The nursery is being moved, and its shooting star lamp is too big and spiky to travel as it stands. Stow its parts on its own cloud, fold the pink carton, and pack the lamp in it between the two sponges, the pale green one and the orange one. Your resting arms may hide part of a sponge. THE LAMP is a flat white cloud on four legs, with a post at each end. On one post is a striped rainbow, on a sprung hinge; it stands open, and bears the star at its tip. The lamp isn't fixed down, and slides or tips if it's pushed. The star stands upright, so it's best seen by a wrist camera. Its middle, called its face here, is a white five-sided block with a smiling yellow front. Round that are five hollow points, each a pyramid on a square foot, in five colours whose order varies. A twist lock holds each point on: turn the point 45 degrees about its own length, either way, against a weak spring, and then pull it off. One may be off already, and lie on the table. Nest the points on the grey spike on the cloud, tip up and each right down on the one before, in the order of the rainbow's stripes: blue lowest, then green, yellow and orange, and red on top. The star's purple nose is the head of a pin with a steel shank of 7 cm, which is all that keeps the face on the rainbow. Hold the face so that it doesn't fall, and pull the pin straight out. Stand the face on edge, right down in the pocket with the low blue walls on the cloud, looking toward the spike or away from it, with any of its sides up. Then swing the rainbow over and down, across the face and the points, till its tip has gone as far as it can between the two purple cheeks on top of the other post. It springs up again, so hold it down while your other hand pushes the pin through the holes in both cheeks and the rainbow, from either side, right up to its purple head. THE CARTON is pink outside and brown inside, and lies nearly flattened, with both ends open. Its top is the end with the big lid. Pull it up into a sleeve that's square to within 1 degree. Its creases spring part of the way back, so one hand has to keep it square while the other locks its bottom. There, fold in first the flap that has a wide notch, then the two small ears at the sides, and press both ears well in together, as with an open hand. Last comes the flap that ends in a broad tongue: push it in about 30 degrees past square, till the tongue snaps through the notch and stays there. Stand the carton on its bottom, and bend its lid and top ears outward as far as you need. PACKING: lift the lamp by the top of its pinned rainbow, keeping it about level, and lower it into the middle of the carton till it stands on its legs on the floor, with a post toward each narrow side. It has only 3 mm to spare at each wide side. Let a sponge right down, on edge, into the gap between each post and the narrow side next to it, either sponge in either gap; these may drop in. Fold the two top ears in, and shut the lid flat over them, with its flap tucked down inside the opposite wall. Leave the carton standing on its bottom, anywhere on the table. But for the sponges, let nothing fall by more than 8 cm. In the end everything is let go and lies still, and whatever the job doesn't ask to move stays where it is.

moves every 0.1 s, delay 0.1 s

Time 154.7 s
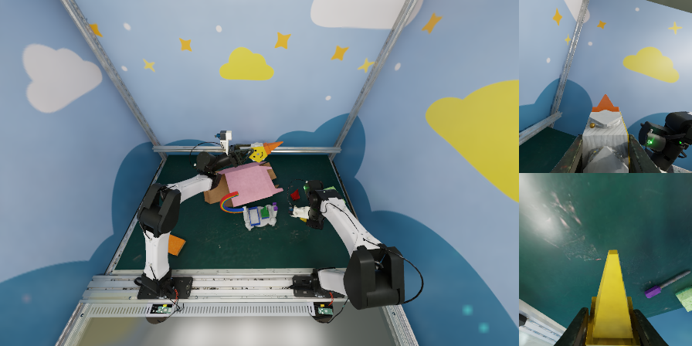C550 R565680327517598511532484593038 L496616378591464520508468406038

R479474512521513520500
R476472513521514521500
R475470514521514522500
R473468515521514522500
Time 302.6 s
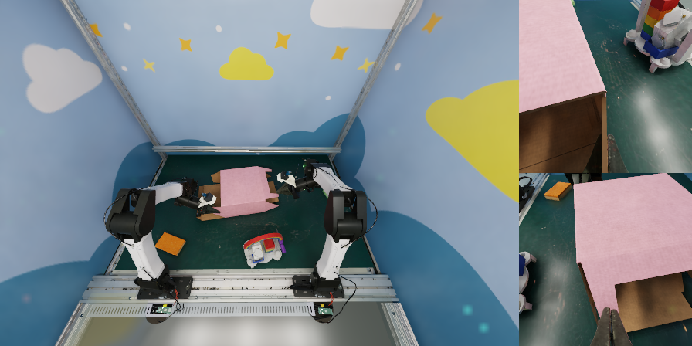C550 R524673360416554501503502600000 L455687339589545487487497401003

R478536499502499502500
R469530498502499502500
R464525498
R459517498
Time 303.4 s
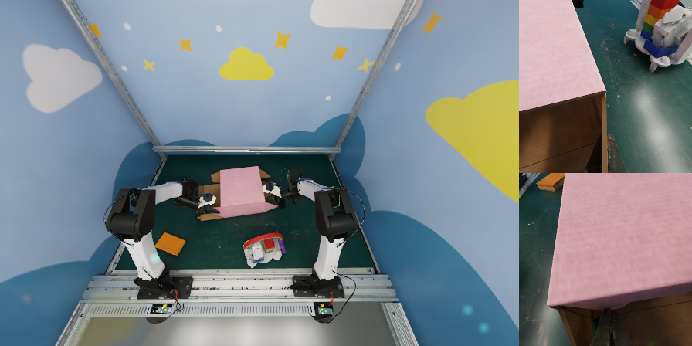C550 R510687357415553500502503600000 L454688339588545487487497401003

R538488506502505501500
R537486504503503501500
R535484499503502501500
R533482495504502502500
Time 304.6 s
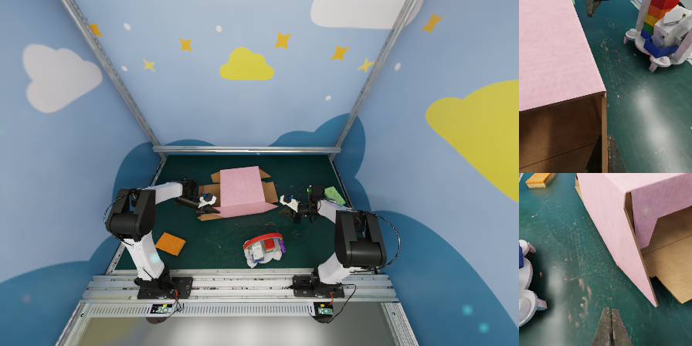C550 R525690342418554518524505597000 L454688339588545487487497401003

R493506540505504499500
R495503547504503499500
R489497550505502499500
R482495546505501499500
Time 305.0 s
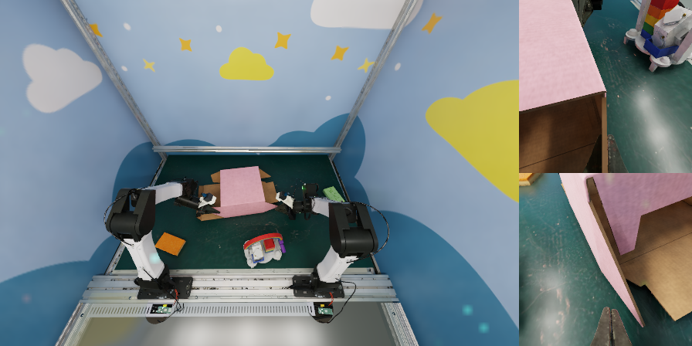C550 R524692353418554520527504596000 L454688339588545487487497401003

R473496536504501499500
R468496533504501500500
R463496526504502500500
R460495521504502500500
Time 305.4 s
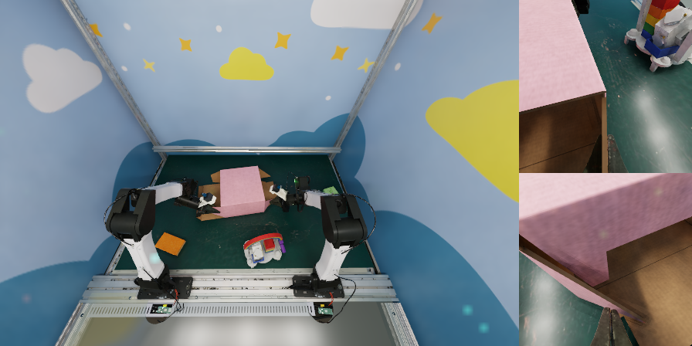C550 R515692360418555519526505597000 L454688340588545487487497401003

R481491518504503500500
R501486517505503501500
R520482517505503503500
R531478516505503503500
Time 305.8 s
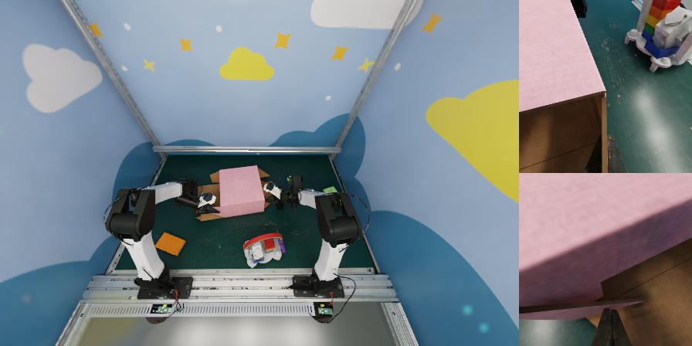C550 R514692363420556522530505595000 L454688340589545488488496401003

R532478514505502503500
R529475515505501503500
R526472517506499503500
R519474515506498503500
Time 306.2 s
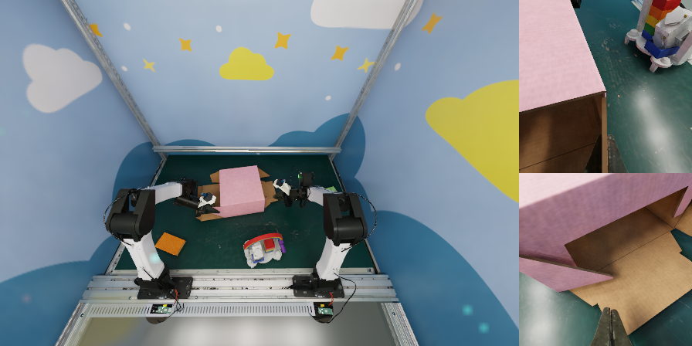C550 R525688368421555526534505594000 L454688340589545487488496401003

R512478524505499502500
R503485530503499502500
R499488535502500502500
R498490538501501502500
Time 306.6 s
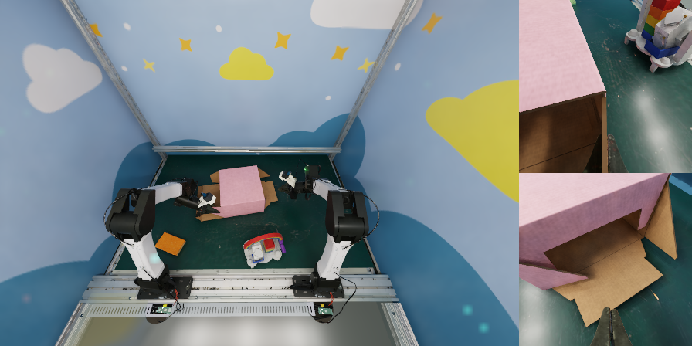C550 R529683377421554530536501593000 L454688339589545487488496401003

R497490540500502502500
R496489542500502502500
R492491543500503502500
R488495542499503501500
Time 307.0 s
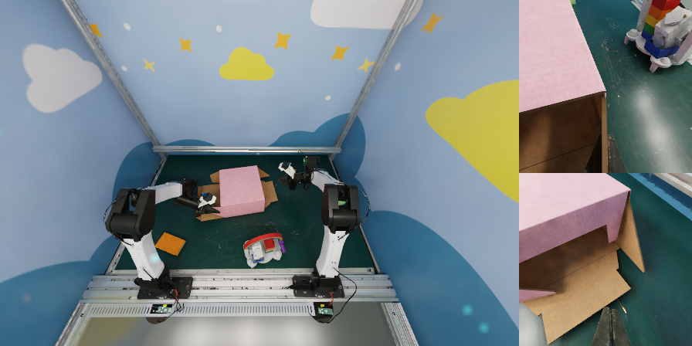C550 R529680392421553532538500592000 L454688339589545487488496401003

R486498536499503501500
R483501536
R483502533499503500500
R483502533500503499500
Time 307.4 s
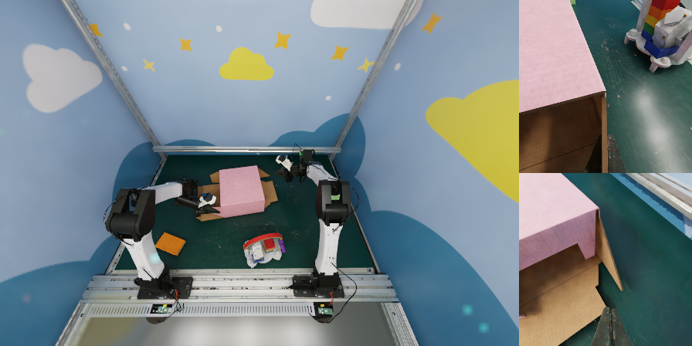C550 R525680402421552533539502592000 L454688339589545487487497401003

R486502525
R488501522
R491500520
R492500519
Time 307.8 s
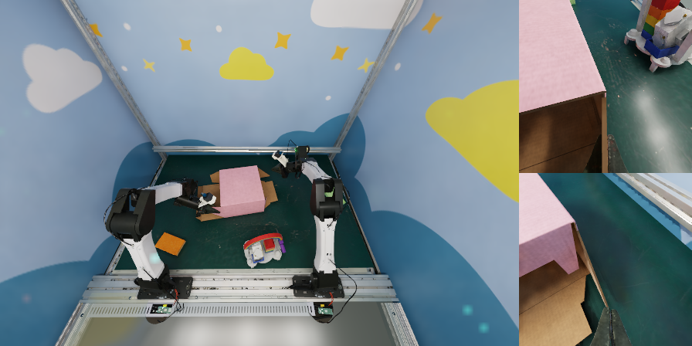C550 R521681409422553533540502592000 L454688339588545487487497401003

R492501516501502500500
R492501514
R492500513
R492499514
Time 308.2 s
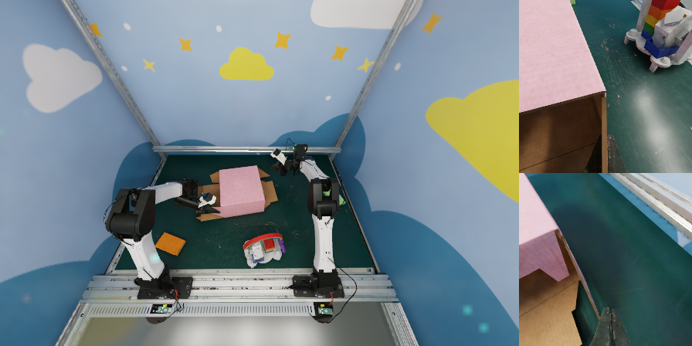C550 R520682411422553533541503591000 L454688339588545487487497401003

R492498514502502499500
R493499513
R494499510
R495499508
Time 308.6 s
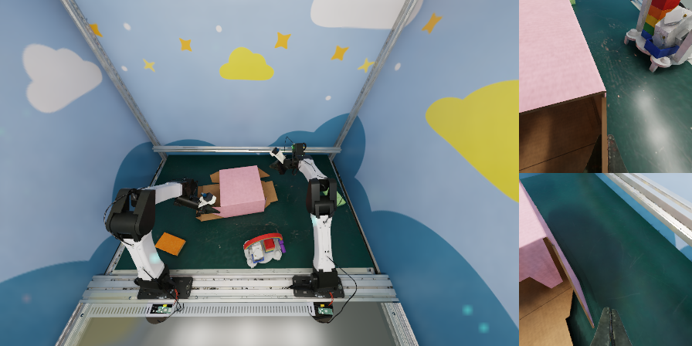C550 R519682413422553534541503591000 L454688339588545487487497401003

R496499507
R496498507
R496498507
R497498506
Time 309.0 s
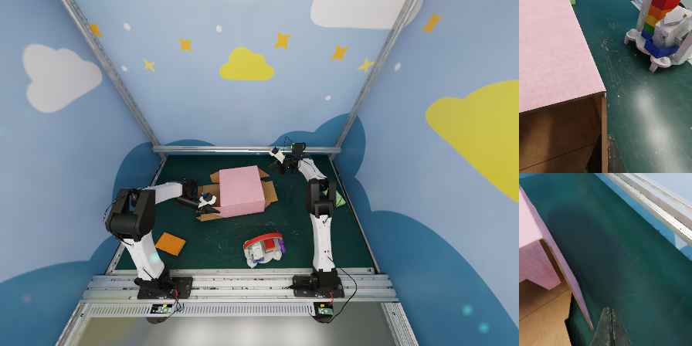C550 R518682414422553534542503591000 L454688339588545487487497401003

R498498504
R499498504
R500498504
R500498504
R500498504
R500498504
R500498504
R500498504
R500498504
R500498504
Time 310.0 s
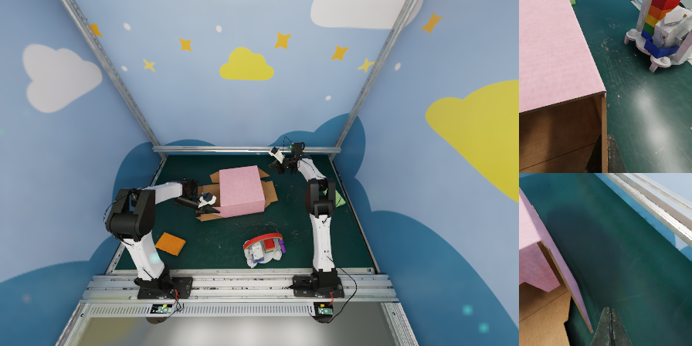C550 R518682414423553534542503591000 L454688339588545487487497401003

R499499503
R499499503
R500499503
R499499502
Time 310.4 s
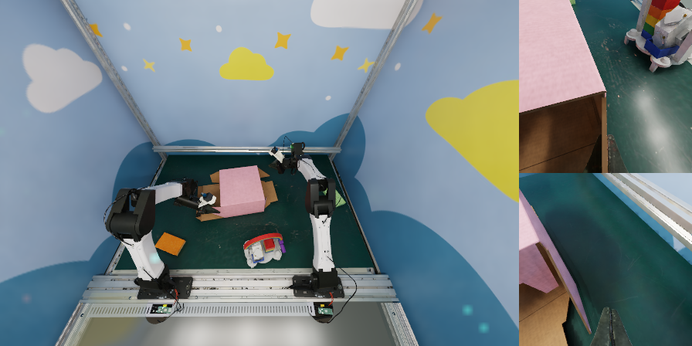C550 R518682414423553535542503591000 L454688339588545487487497401003

R499499502
R500499502
R500499502
R499499502
R499499502
R493503501502499501500
R486507501502497501500
R481520496502497501500
R477533492501497501500
R485534483
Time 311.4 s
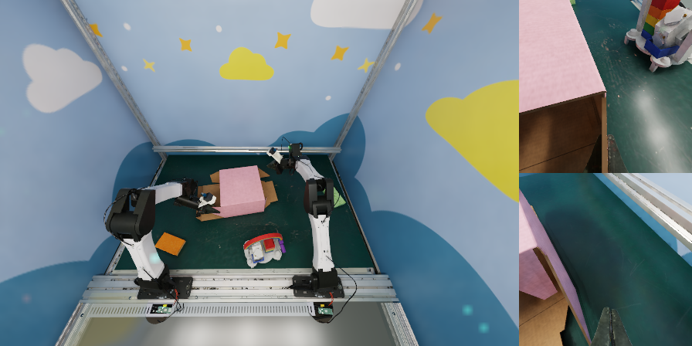C550 R512688412421552533539502592000 L454688339588545487487497401003

R494527479
R500511473503500501500
R500488469506500501500
R492468471510500501500
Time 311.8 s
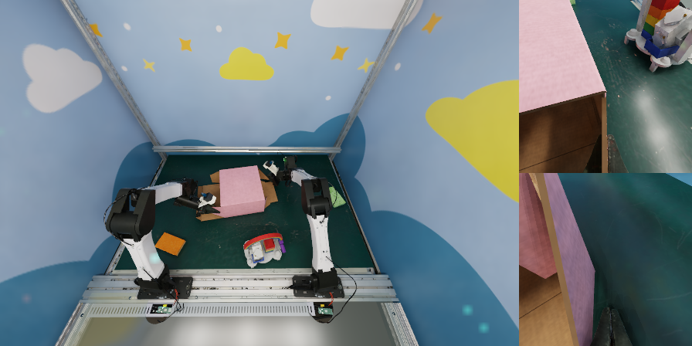C550 R511701403421554529539507592000 L454688340588545487487497401003

R485469471508500501500
R471472477508500501500
R463477480507500502500
R477478484506497503500
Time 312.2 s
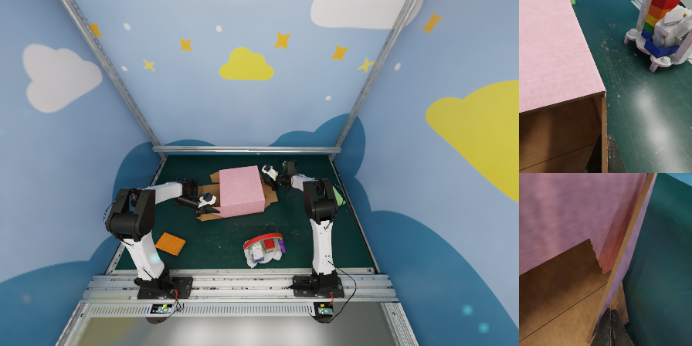C550 R506698394423555532541503591000 L454688340588545487487497401003

R492479484505495504500
R510479480505491504500
R520479474505487505500
R526478476505483505500
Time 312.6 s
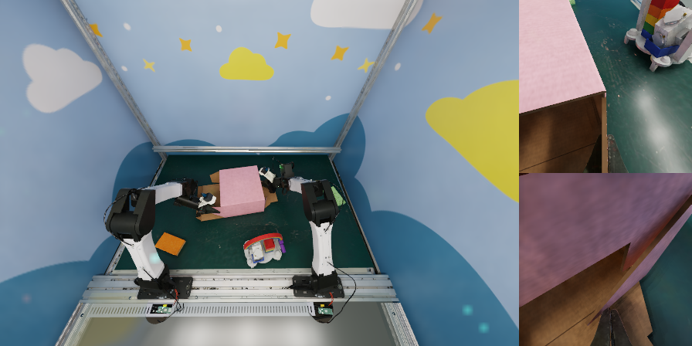C550 R506697390421554530537503593000 L454688340588545487487497401003

R532478481504483505500
R523479486504486504500
R518480488504486505500
R514488485502486504500
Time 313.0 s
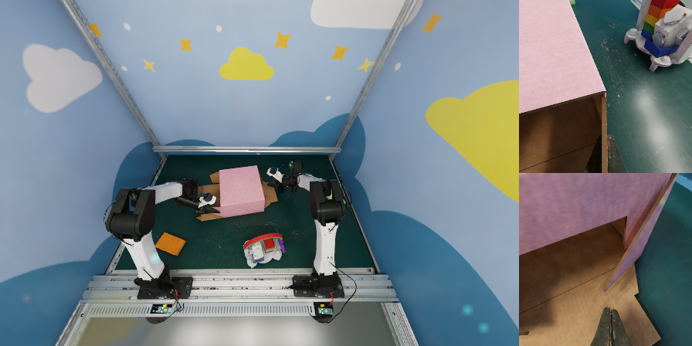C550 R517692389417551523525499597000 L454688340588545487487497401003

R512492485500487504500
R513498483498487505540
R513501482497487506540
R510501482497488506540
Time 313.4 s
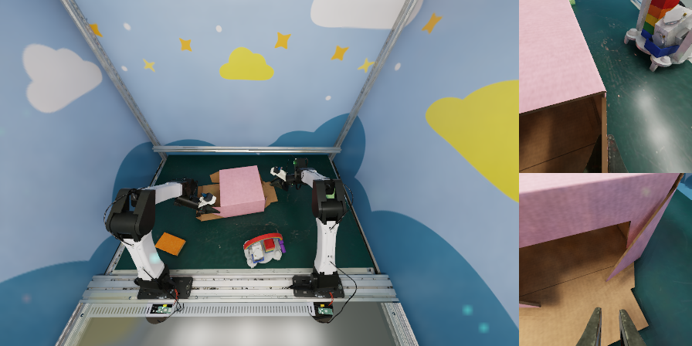C550 R520691389415550515516497599039 L454688340588545487487497401003

R505500480497487507540
R502499478497485509540
R500497480497488508525
R499498479496488509510
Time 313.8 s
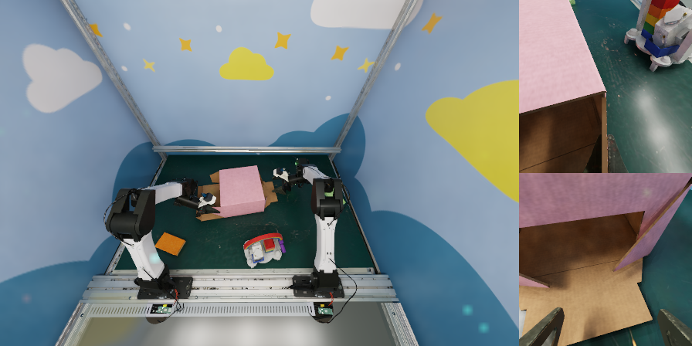C550 R522693387412548504502496600090 L454688340588545487487498401003

R498497477495488509500
R498495481496490509500
R499495482495494508500
R499494483494497507500
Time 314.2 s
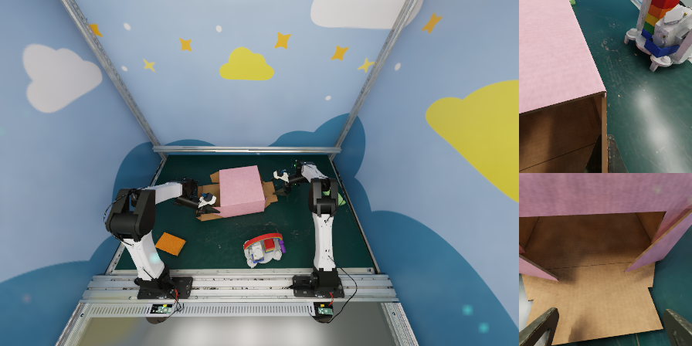C550 R521694384411545496493495600091 L454688340588545487487498401003

R500492488495499506500
R500493491496500506500
R500493493495500505500
R500494493495500505500
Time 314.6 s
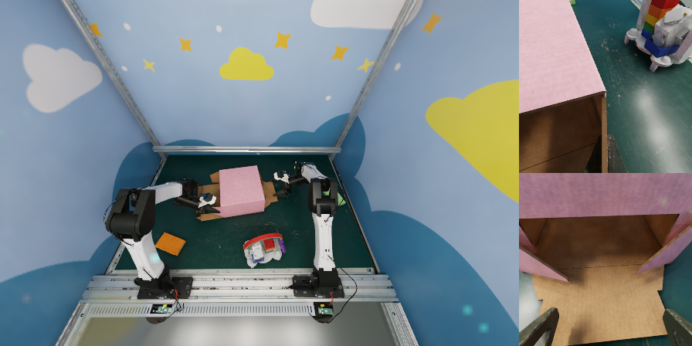C550 R521694383410544495492495600091 L454688340588545487487498401003

R500494493495501505500
R501495492495501505500
R500495492495501505500
R500495492495501505500
R500495492495501505500
R500496492495501505500
R501496492495501505500
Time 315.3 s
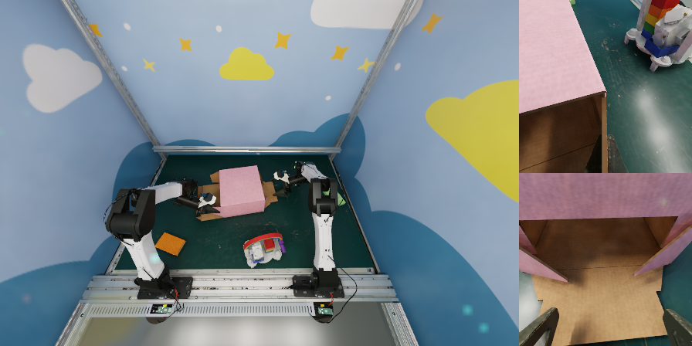C550 R521693383410543495492495600091 L454688340588545487487498401003

R501496493495501504500
R501496493495500504500
R501497493495500503500
R501497494496500503500
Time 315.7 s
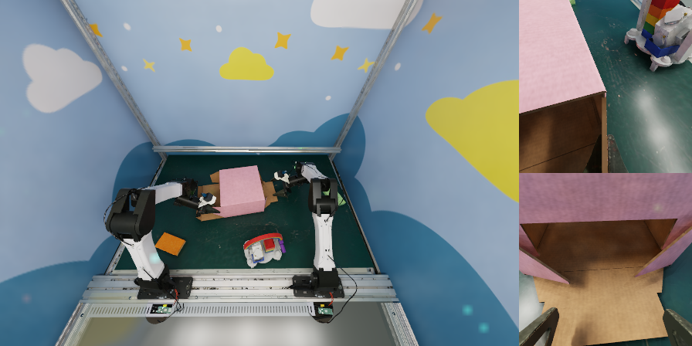C550 R521693382410542494492496600091 L454688340588545487487498401003

R501497495496501503500
R501497496496501503500
R501497496496501503500
R501497496497501503500
R501497496496501503500
R501498496496501503500
R501497496496501503500
R501497496496501503500
R495499501502501503500
R490500507507502503500 L500500499
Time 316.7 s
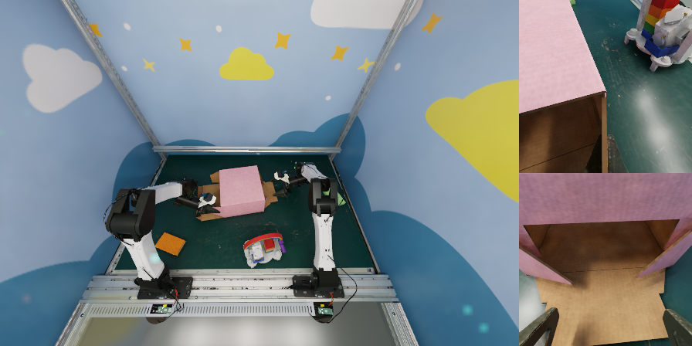C550 R521693383409542494492495600091 L454688340588545487487497401003

R481501505506502503500 L500500499501500500498
R474495502505502504500 L500500498
R467484500505501504500
R465478500505500505500
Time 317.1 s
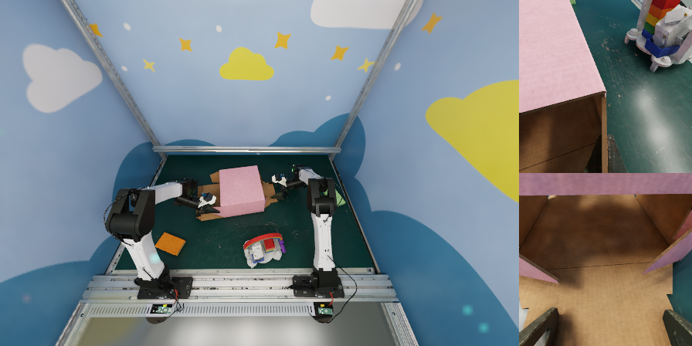C550 R515699382409541497494494600091 L454688340588545488488497401003

R467478500504500505500 L501501498
R469479499503501505500 L500501498
R469478497502501505500
R464477495502500505500
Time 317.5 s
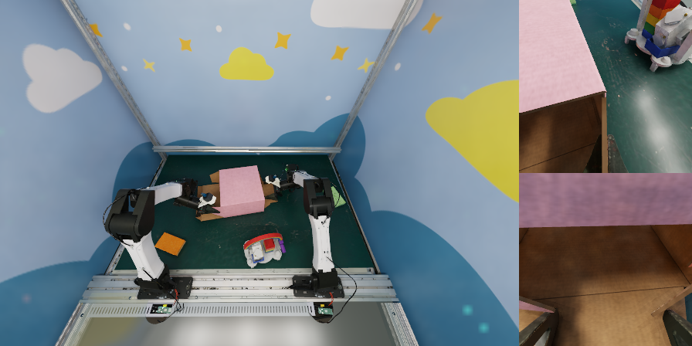C550 R508699382408540499496492600091 L454688339588545488488497401003

R468477495502499505500
R476478495502498504500
R490478495500498503500
R501478495499498502500
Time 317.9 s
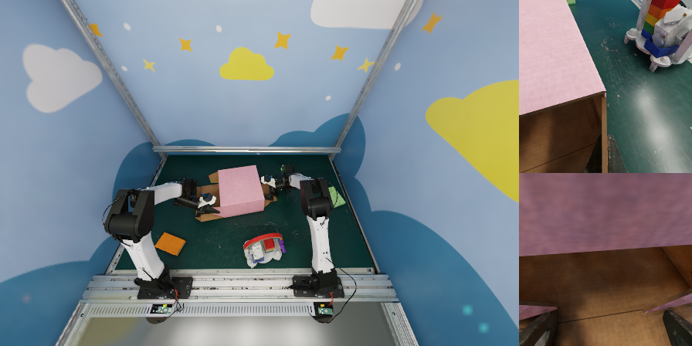C550 R503699382408539500496491600091 L454687339588545488488497401003

R513478494497498501500
R524478495495498500500
R531480494494498500500
R537486492492499500500
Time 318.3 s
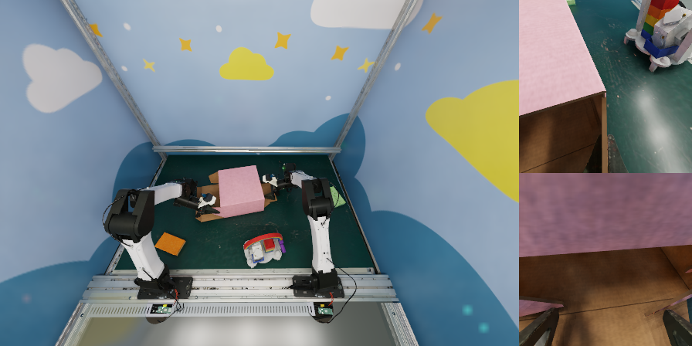C550 R509694383409541499495492600091 L454688339588545488487498401003

R541495487491500498492 L500501500501500499498
R543500484491500497492 L499501500501500497498
R530501485493500497484 L499500500501500497498
R532499487495500495484 L498500500501500496498
